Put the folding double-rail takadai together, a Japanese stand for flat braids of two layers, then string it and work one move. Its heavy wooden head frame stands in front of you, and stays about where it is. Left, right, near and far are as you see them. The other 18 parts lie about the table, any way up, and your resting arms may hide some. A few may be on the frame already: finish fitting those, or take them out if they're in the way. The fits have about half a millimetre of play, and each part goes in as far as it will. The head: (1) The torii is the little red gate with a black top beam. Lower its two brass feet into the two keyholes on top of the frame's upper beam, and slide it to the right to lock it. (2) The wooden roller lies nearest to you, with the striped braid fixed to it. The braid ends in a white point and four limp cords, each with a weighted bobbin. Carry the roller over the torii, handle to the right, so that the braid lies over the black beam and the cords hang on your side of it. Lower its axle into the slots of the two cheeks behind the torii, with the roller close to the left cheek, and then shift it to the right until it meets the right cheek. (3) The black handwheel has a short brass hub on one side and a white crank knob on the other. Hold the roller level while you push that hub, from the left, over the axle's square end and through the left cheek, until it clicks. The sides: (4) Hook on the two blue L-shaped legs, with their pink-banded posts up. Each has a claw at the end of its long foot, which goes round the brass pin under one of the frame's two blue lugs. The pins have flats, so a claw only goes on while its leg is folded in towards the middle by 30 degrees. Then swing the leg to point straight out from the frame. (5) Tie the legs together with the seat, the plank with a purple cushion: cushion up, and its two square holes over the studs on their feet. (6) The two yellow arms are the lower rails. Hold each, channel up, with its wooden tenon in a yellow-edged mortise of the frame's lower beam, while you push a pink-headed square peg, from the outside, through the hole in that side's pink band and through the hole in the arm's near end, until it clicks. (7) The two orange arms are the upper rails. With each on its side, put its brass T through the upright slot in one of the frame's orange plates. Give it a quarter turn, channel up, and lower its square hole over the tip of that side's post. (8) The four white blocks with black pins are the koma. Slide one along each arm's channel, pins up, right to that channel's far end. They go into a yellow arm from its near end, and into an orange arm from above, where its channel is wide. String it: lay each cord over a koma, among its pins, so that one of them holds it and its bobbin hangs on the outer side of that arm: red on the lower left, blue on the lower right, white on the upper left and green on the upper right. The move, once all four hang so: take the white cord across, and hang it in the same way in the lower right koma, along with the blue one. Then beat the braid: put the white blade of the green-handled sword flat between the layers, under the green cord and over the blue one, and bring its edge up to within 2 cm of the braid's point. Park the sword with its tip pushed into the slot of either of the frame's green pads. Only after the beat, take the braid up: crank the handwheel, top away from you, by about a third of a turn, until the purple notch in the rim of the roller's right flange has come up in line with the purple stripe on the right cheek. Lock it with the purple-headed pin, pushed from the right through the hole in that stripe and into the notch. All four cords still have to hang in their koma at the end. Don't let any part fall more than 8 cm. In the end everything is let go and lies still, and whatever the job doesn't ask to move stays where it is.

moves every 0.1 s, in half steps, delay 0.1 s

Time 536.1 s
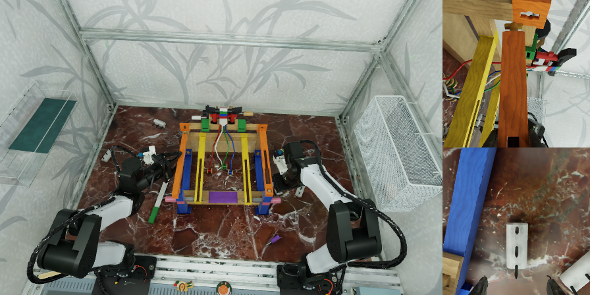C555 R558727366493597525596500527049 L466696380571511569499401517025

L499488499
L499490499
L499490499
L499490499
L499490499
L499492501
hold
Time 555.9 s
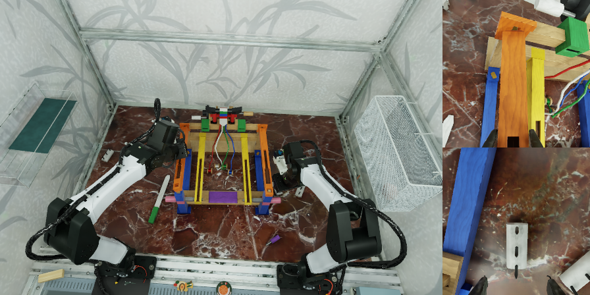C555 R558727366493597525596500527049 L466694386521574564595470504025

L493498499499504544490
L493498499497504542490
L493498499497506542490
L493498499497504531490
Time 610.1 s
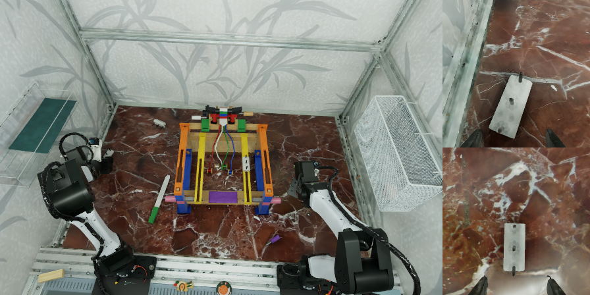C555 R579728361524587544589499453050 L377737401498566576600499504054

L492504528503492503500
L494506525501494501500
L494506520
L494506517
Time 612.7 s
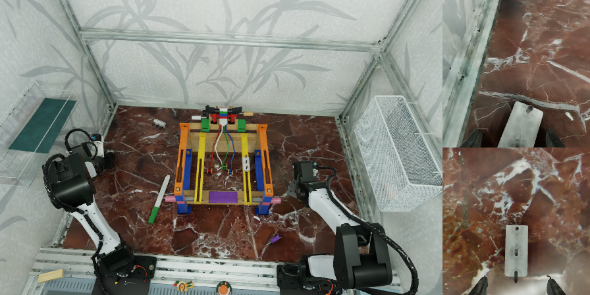C555 R578731362523587543589499454050 L376740408495565576600500507054

R510530521
R513530521
R511522517
R511522517
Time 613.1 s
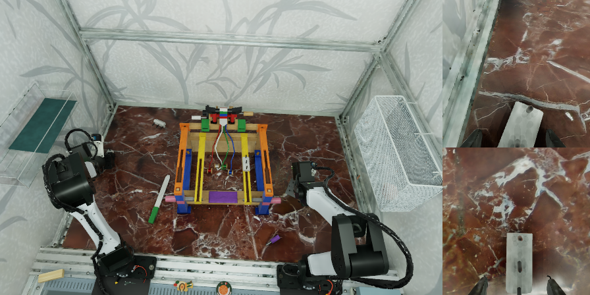C555 R579735364524587543588500453050 L376740408495565576600500507054

R511522514
R511524514
R511526511
R510524513
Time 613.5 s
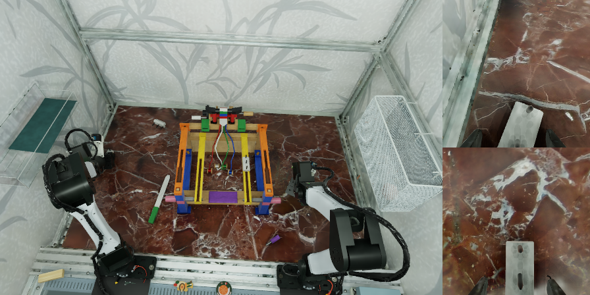C555 R580737366524587544588500452050 L376740408495565576600500507054

R511524511
R510522510
R510516507
R507512504
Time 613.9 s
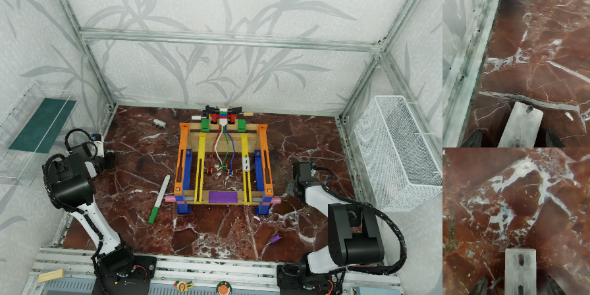C555 R580739367523587544588500453050 L376740408495565576600500507054

R508510503
R507510501
R507510501
R507512501
R507510501
R507510501
R508512500
R508512500
R507512501
R507512499
R507512499
R507512499
R507510501
R507510501
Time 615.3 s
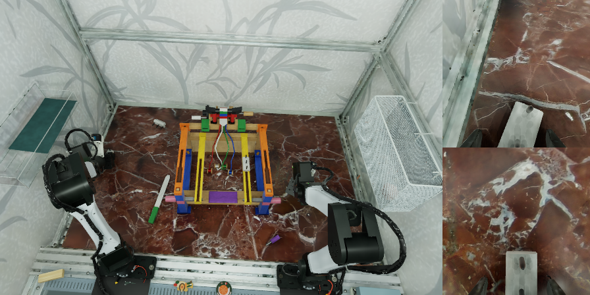C555 R580739368523586545588501453050 L376740408495565576600500507054

R506510500
R506508500
R506508500
R506508500
R506508500
R506508500
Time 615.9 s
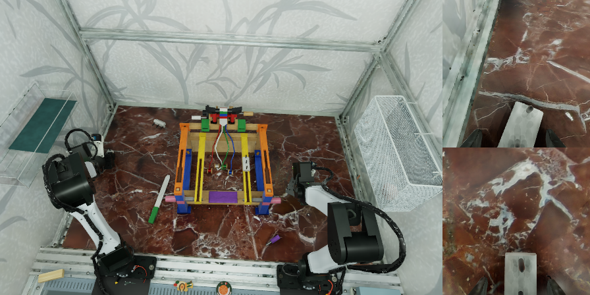C555 R581740368524586545588500453050 L376740408495565576600500507054

R503506500
hold
hold
hold
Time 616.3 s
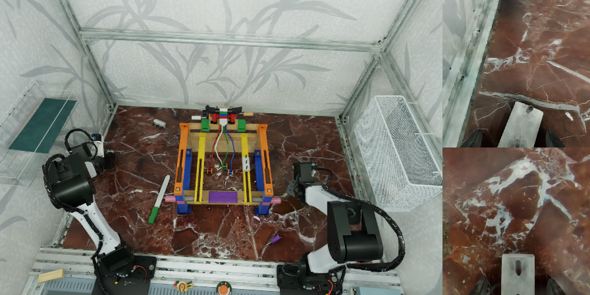C555 R581740368524587544588500453050 L376740408495565576600500507054

R500502500500500500460 L500500500500500500460
R500502500500500500460 L500500500500500500460
R500502500500500500468 L500502500500500500464
R500500500500500500475 L501502499500500500475
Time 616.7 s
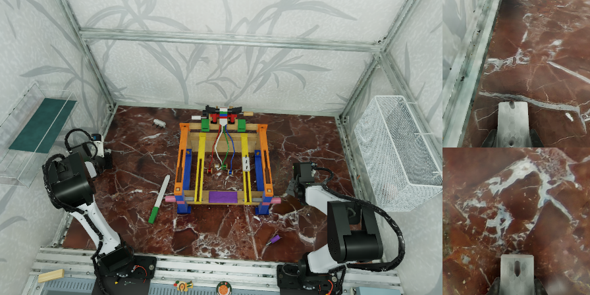C555 R581740368524586544588500453026 L376740408495564576600500507026

R500500500500500500475 L501502499500500500475
R500502500499500501475 L501502499500500500475
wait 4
R500470500 L503470497
R499440499 L504440496
R490412499500498500490 L521428476
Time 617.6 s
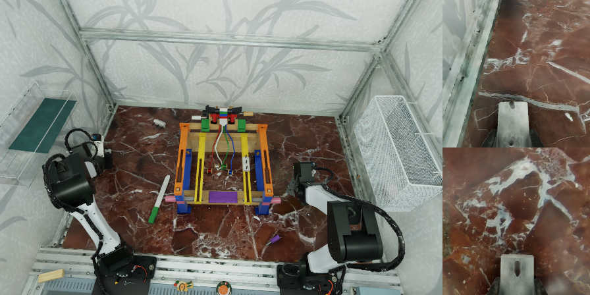C555 R581739367523588543588500453026 L376740408495565576600499507026

R480392500504494499490 L538420459503500503490
R476400496501494499490 L546428450
R466414486499490499490 L556458435499498501490
R463418480496490499490 L558476430496496501490
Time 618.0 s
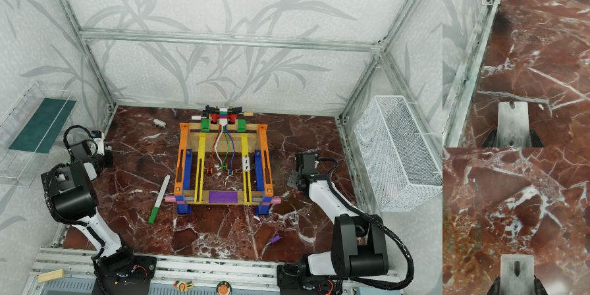C555 R578724370521586547590502456026 L383728402495562578600502505026

R460414478497490500490 L559478426496496501490
R472430483 L538480448
R472430480500496500490 L534470452500494506490
R467430476500494500490 L537468449499492507490
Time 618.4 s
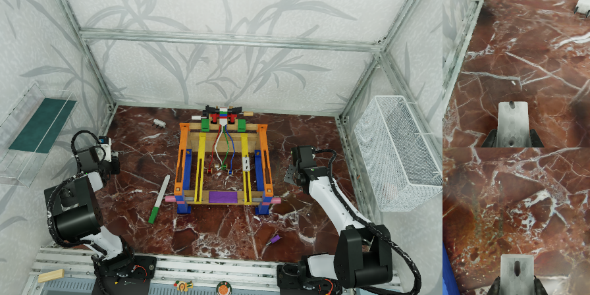C555 R572715368518586547592501462026 L391725394494563578600503505026

R459414476503490500490 L552466433499492507490
R472426483506494500490 L535472450500494506490
R466412478506492500490 L538462442499490510490
R455402469503486500490 L551456432497486514490
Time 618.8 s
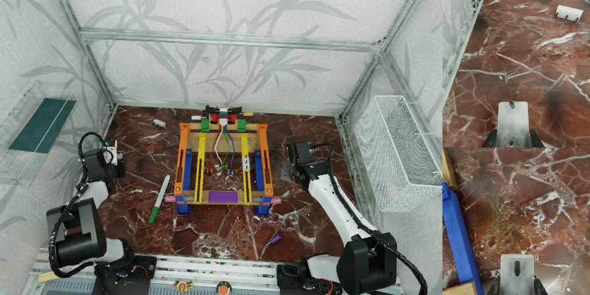C555 R566705367514586548595502468026 L399718388491560579600508505026

R435384466504478499490 L569438413499484518490
R429378464506474497490 L569424411500480523490
R440406461501476496490 L545446412496476518490
R450434462499478493490 L528472415489474514490
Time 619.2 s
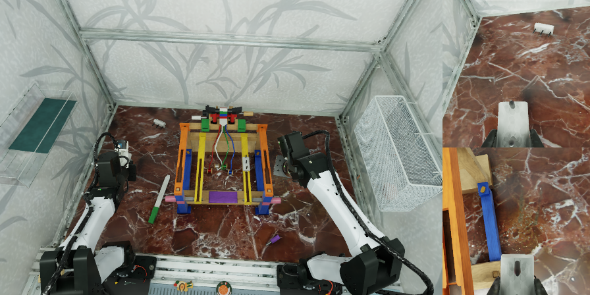C555 R552688365504584553599505485026 L417704378488554583599517503026

R460456466497482492490 L514476421489472514490
R477474475497488492490 L497478443492474511490
R479484482500490492490 L503474443496478510490
R477490486501492493490 L507478436497478506490
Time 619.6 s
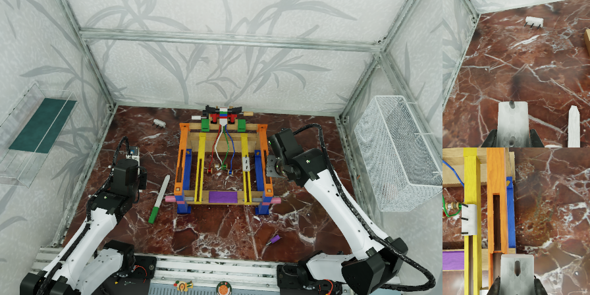C555 R546684361501586552600503494026 L422702369481557580597522508026

R463492489504488493490 L525476424497484506490
R475488494506494494490 L507478442499484504490
R489494497507498496490 L498486442500480503490
R501500501507502496490 L500494435499478501490
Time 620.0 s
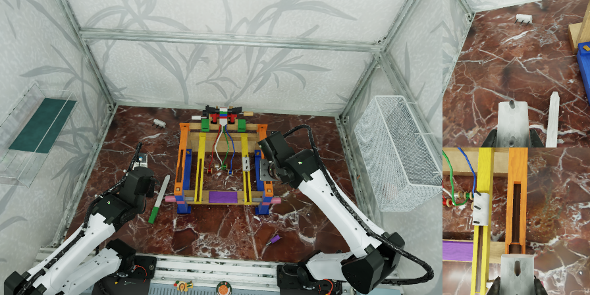C555 R541685359499587550600501501026 L431700362483557580597522505026

R501508501507504499490 L521496422497486500490
R501506501507504499490 L500490443500484500490
R500504503508504500490 L490494445501480501490
R501498504510504501490 L493502442500480500490
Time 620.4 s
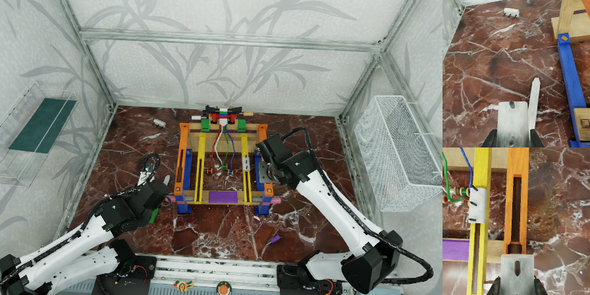C555 R541689359500587549600500501026 L438700352486560579598517505026

R500502503510504501490 L517504429500486500490
R501496501510504501490 L496498451501484501490
R503490503511504500490 L488498455506480500490
R503486503513504501490 L493500453507482499490
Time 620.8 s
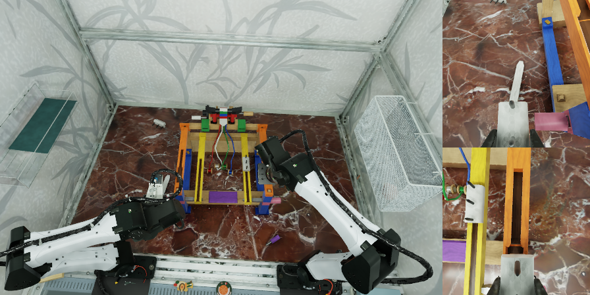C555 R541692359500588548600499501026 L447703342488564576599515503026

R503486503513504501490 L517498443507490496490
R503484500510504501490 L500494466507488499490
R503482500510504501490 L498494473508486500490
R503482500510504501490 L507496470508488497490
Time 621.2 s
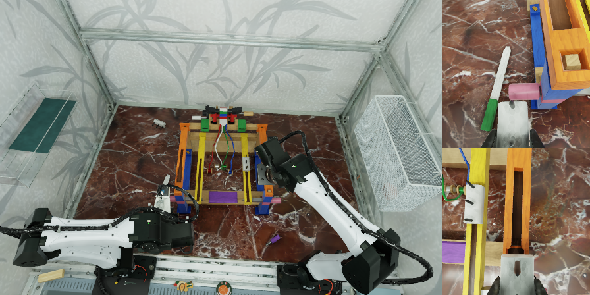C555 R541693359500587549600499501026 L454706334492565575600509503026

R503482500510504501490 L528498460506496497490
R503482500510504501490 L537504466506496497490
R503482500510504501490 L539506472506496497490
R503484500510504501490 L534500480504496496490
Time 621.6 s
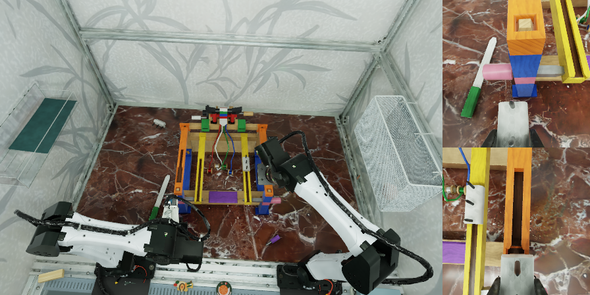C555 R540692359500587549600499501026 L465709327497565576600504500026

R503484500510504501490 L542500489503498497490
R504490501506502500490 L548500497504498499490
R503494503 L531498500
R503496503 L530496507504500504490
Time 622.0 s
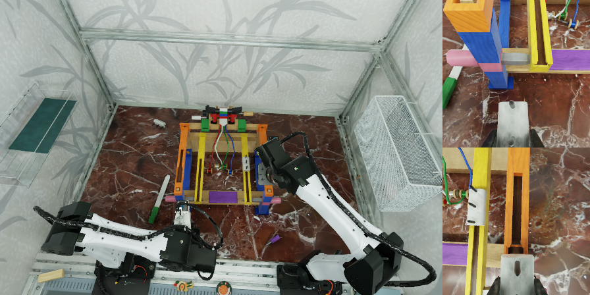C555 R541691359500586552600500500026 L475711324501566575600497501026

R503496503 L526494511504502507490
R503496503 L521492513504502507490
R503496503 L510492524506502511490
R501496501 L496492533506502514490
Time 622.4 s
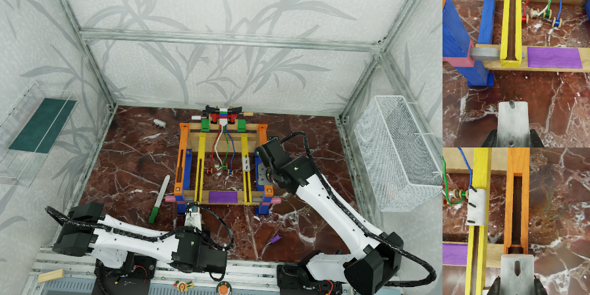C555 R541691359500586552600500500026 L482711324505566575600493500026

R501496501 L490490538506502514490
L487490530506502514490
L485490527507504516490
L480490526506504517490
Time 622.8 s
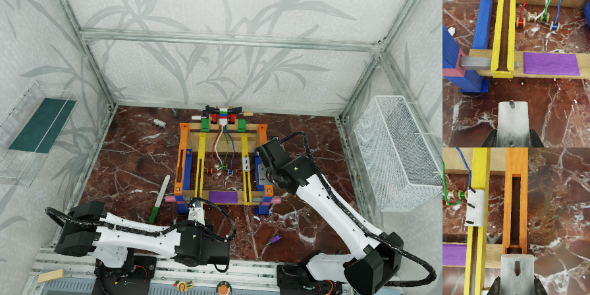C555 R541691359500585552600499500026 L484711328505566575600493500026

L477490528506502517490
L473490524506500517490
L473492521504502516490
L472492520506502514490
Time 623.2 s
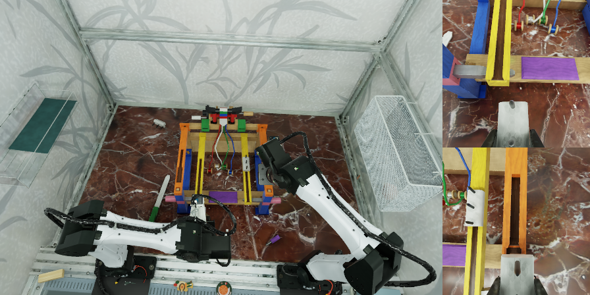C555 R541691359501585552600499500026 L485711330505566575600494500026

L472492520506500514490
L469492514506500514490
L466492511504500516490
L466492511504500516490
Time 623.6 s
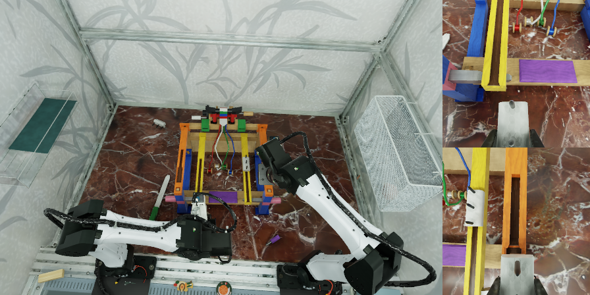C555 R541691359501585552600499500026 L485711331505566575600493499026

L466492511504500516490
L465492510504500516490
L466492509504500516490
L466492509506500514490
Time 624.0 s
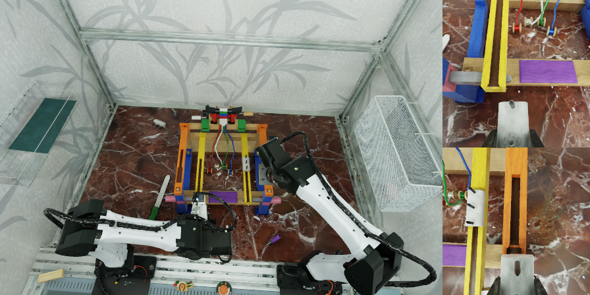C555 R541691359501585552600499500026 L485711332505566575600494499026

L466492509506500514490
L466492509506500514490
L466492509504500516490
L465494510504500516490
L466494509504498516490
L466496509504498516490
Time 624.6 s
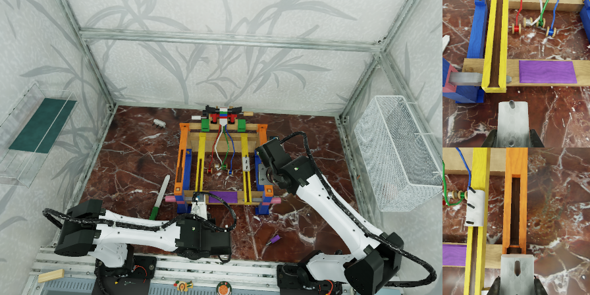C555 R541691359501585552600499500026 L485711332505566575600494498026

L468496507504498513490
L470496507504498513490
L470496507504498513490
L470496507504498513490
L470496507504498513490
L470496507504498513490
L473496507504498513490
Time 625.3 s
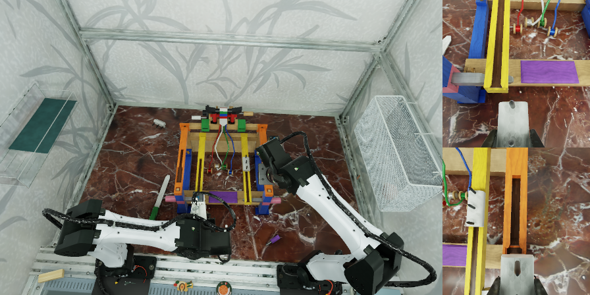C555 R541690359500585552600499500026 L484711332504566575600495499026

L479494507504498510490
L489494506504500504490
L493494504
L494494506
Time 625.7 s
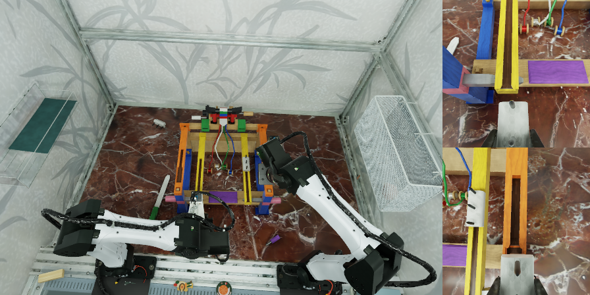C555 R541690359500585552600500500026 L482711332502566575600498499026

L496496504
L497496506
L497496506
L497496506
L497496506
L496496504
L499496504
L499494504
L499494504
L499494504
L499494504
L499494504
L499496504
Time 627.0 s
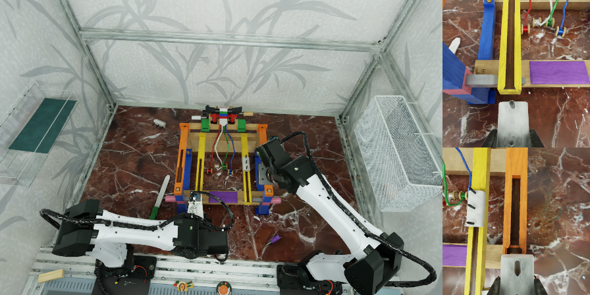C555 R541690359500585552600500500026 L481711332502566575600498499026

L500496503
hold
hold
hold
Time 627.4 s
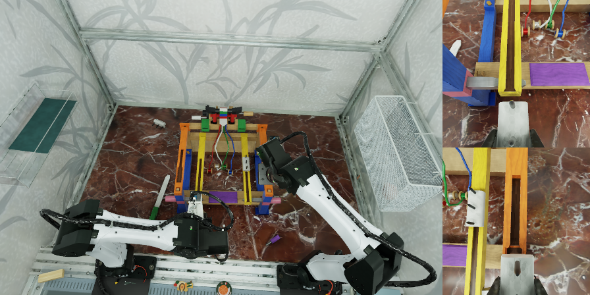C555 R541690359500585552600500500025 L481710333502565576600499499026

R497502500500502500509 L497500503501502501509
R493504499 L494500506
R494508500 L493502510
R499510501 L496502513
R503514503 L503502511
